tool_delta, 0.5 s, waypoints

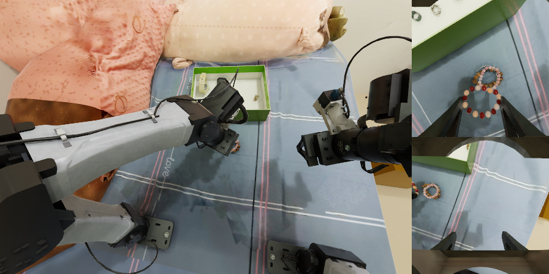R 239 415 165, -8 92 38, 98 2 17, 82. L 5 495 224, 21 95 24, 84 -5 -54, 62. Camera 565, -8 90 43, 100 8 0

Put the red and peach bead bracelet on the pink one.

R500500500500500500501 L514509497499504502495
